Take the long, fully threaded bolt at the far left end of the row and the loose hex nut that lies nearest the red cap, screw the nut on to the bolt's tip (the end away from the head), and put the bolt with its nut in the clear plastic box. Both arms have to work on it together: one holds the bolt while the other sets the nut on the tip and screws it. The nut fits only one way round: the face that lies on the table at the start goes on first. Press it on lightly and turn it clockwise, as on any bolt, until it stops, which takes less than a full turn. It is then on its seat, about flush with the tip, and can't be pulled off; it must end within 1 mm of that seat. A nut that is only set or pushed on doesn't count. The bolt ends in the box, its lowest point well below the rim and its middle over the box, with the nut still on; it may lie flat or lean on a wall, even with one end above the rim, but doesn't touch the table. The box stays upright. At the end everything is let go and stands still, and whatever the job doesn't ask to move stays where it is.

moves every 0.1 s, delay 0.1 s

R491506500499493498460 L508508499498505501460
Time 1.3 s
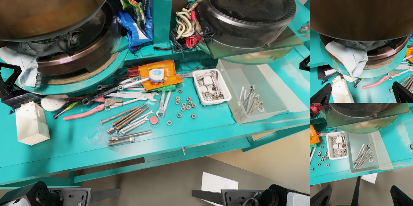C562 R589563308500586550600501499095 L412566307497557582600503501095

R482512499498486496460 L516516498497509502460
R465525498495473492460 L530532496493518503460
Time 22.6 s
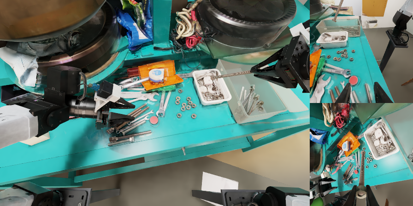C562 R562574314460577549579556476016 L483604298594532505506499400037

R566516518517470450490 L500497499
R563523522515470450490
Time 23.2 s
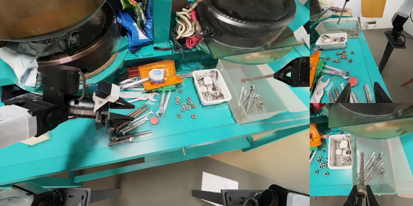C562 R585588320486583554599509512016 L483603298595531504505499400037

R505540537506495492490
R503528533507496494490
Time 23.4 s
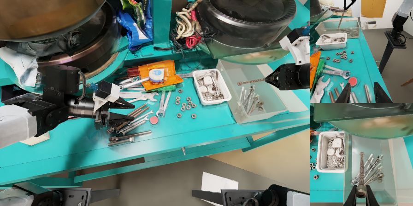C562 R587597324487584553599506513016 L483603298595531504505499400037

R501520528506497495490
R501519524505497495490
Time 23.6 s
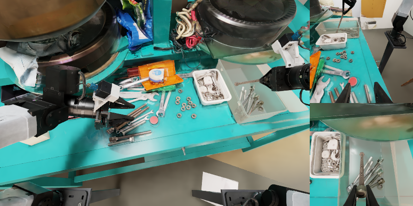C562 R587602328488583554599505514016 L483603298595531504505499400037

R500523515503497496490
R501526508502498497490
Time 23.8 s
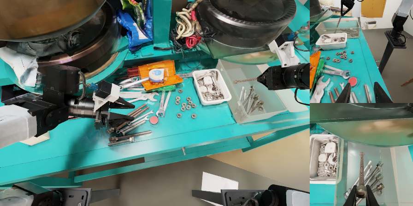C562 R587604330489582556599504515016 L483603298595531504505499400037

R502525499502498497490
R503523493502498497490
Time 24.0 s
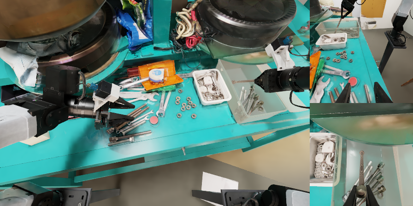C562 R587607331489582557599503515016 L483603298595531504505499400037

R504526487500498497490
R503530481497497498490
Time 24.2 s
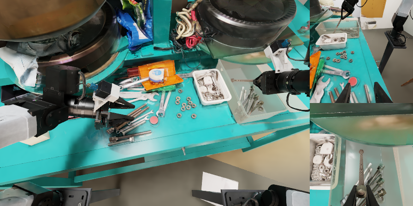C562 R587609331489579560599502515016 L483603298595531504505499400037

R504535478495498498490
R504541476493498498490
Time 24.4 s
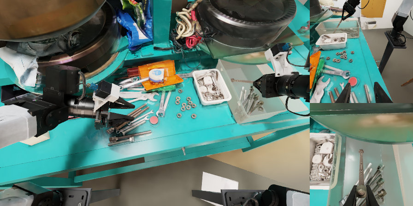C562 R587609330489577563599501516016 L483603298595531504505499400037

R503545474491498498490
R503549472489499498490
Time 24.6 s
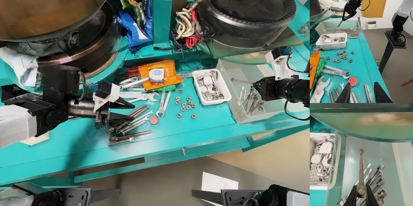C562 R587611329489574567599500517016 L483603298595531504505499400037

R503546473487499498490
R502544473484499499490
